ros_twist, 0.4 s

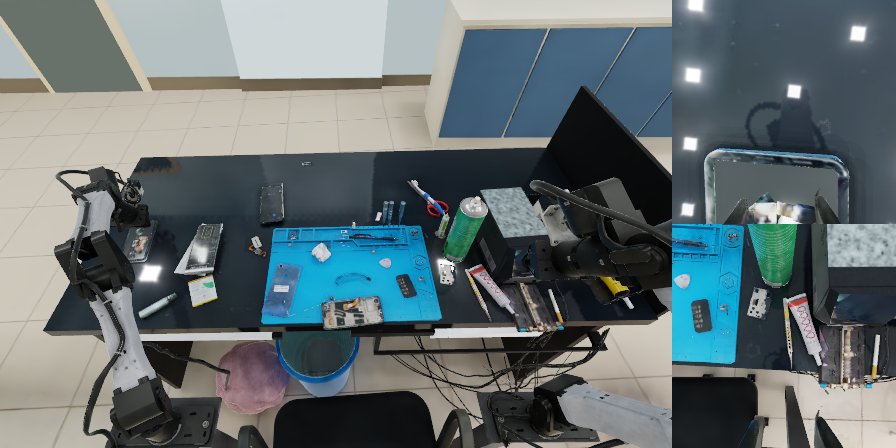R 212 -345 290, 51 2 -86, 5 -100 1, 27. L 552 644 21, 38 9 -92, 8 -99 -6, 33. Camera -126 17 821, 64 1 -77, -1 -100 -2

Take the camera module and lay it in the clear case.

right_twist: {linear: {x: -0.001, y: 0.000, z: 0.000}, angular: {x: 0.00, y: 0.00, z: 0.00}}
right_gripper: {position: 0.028}
left_twist: {linear: {x: 0.000, y: 0.000, z: -0.001}, angular: {x: 0.00, y: 0.00, z: 0.00}}
left_gripper: {position: 0.030}
